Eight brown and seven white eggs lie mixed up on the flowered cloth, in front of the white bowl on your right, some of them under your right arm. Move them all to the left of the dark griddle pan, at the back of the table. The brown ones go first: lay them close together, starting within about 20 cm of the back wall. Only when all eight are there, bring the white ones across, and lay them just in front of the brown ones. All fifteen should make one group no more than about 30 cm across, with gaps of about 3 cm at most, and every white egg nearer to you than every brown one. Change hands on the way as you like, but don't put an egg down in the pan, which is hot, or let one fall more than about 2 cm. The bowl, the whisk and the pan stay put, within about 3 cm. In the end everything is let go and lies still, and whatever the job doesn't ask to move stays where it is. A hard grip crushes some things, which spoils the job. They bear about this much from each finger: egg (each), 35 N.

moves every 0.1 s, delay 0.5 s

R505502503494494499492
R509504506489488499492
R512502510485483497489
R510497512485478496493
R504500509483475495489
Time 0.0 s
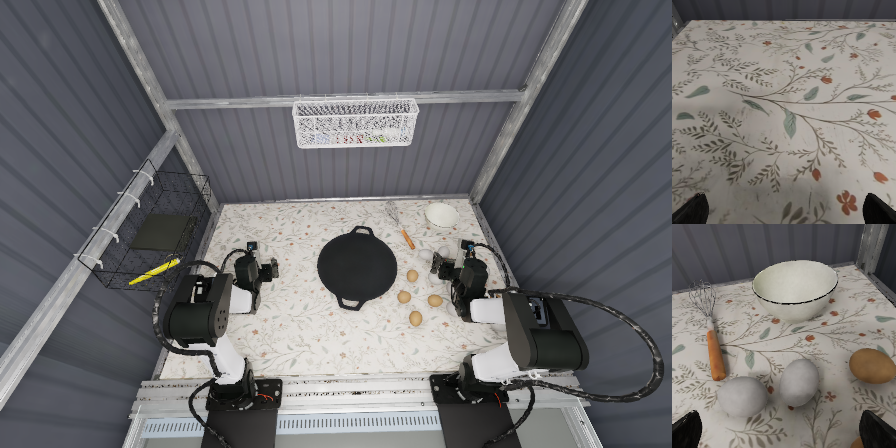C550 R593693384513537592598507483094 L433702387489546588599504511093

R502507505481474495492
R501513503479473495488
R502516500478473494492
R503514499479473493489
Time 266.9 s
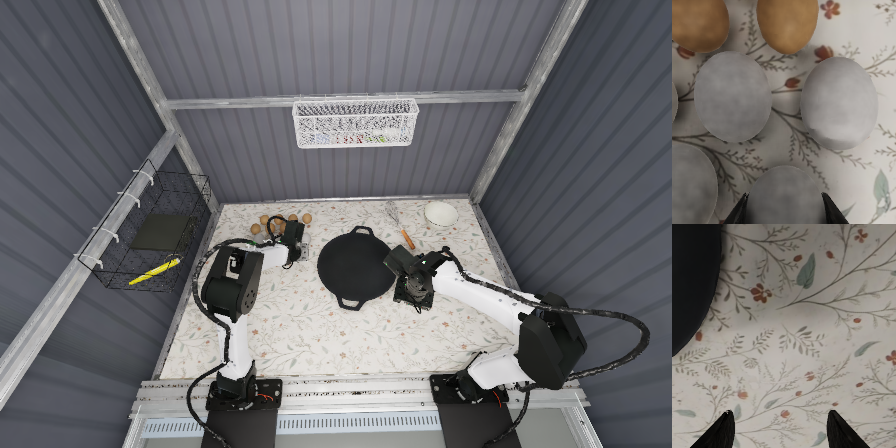C550 R553698344515598515595491469055 L464712403495581558600504502041

L501496507503501498500
L502496507503501499500
L502496505503501499500
L503496504
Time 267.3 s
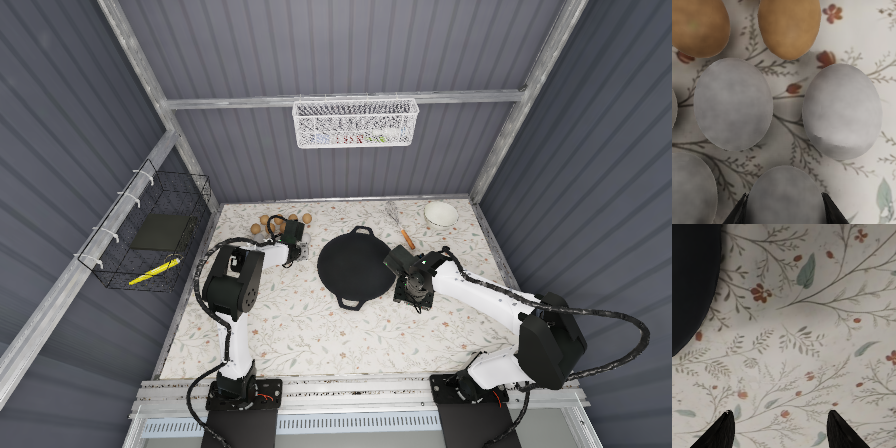C550 R553698344515598515595491469055 L464712404495581558600504502041

L502497503
L502498501
hold
hold
hold
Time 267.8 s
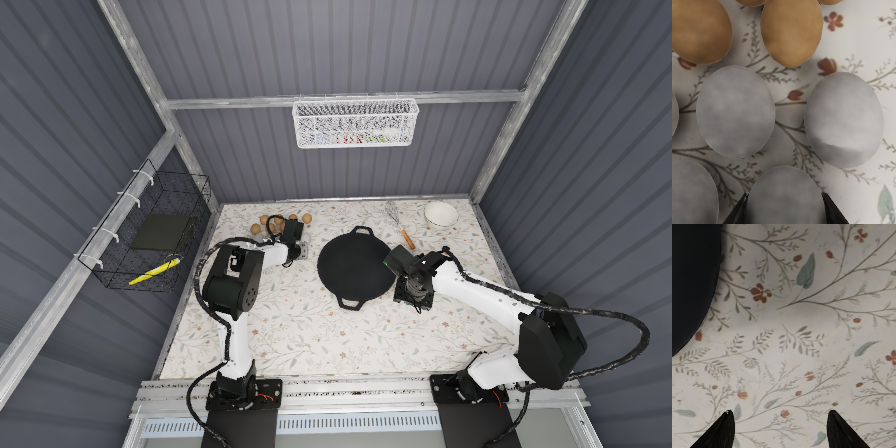C550 R553698344515598515595491469055 L463712405496580559600503503041

L500500499500500500514
L500500499500500500509
hold
hold
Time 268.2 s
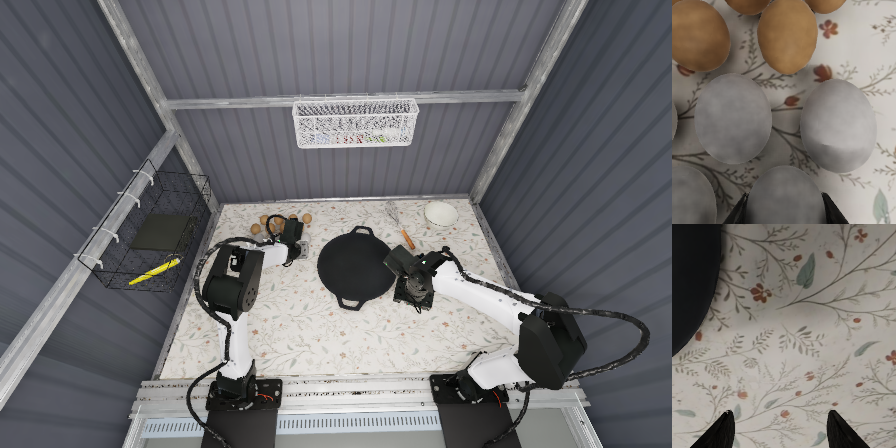C550 R553698344515598515595491469055 L464711406497580560600502502041

hold
hold
hold
L500491491
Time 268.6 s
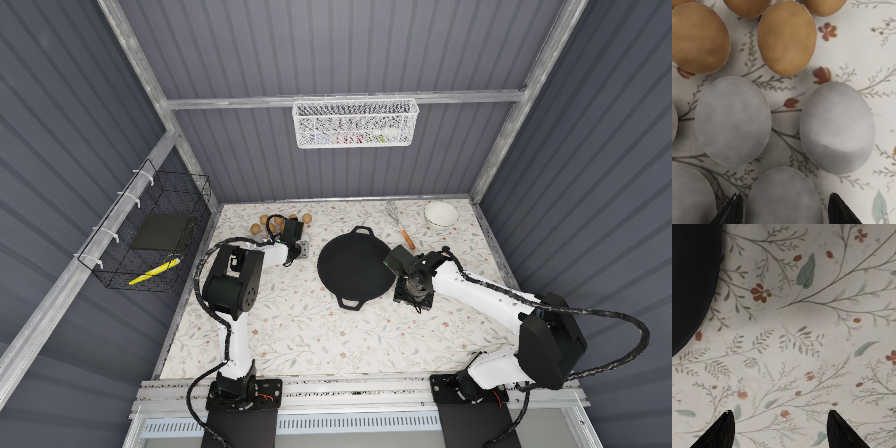C550 R553698344515598515595491469055 L464711406497579561600502502051

L500482484
L499472475499501500500
L497464468499502500500
L494467462499504500500
L492477457498506501500
L487491452496507501505
L483498452496507501505
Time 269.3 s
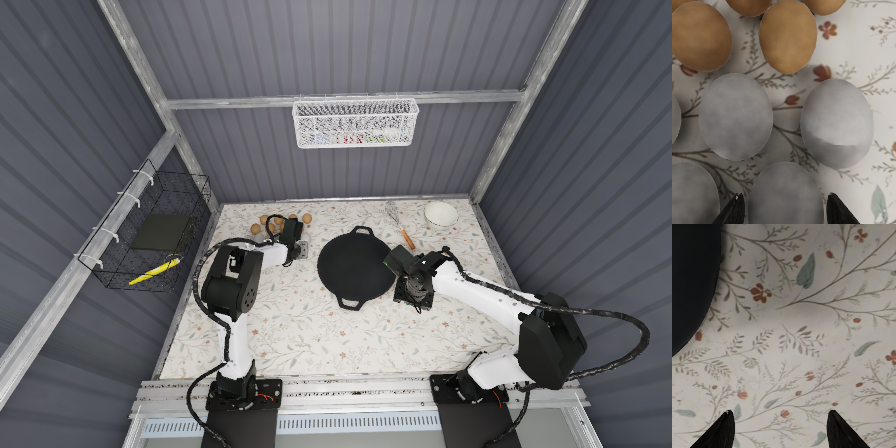C550 R553698344515598515595491469055 L463709405497579561600502502050

L480501453496507501505
L479500457498507501500
L486500470498506500500
L489501473498506500500
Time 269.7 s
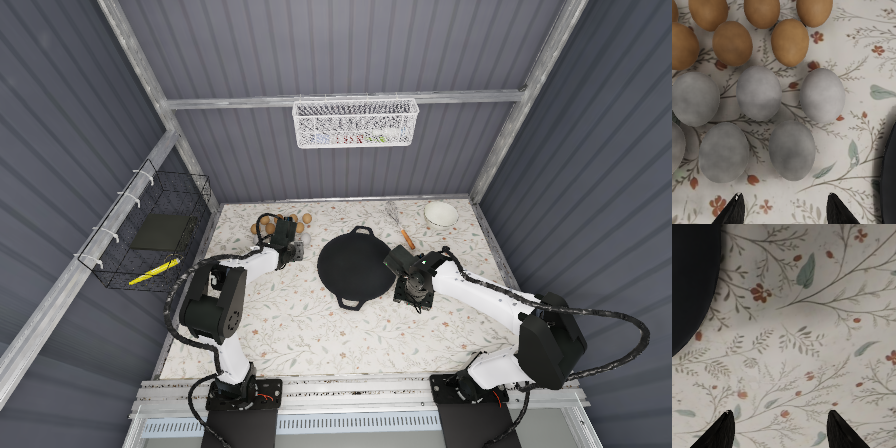C550 R553698344515598515595491469055 L462698395499578563600502499051

L491502476498505500500
L489504472498505500500
L491502476498504500500
L493502480498504500500
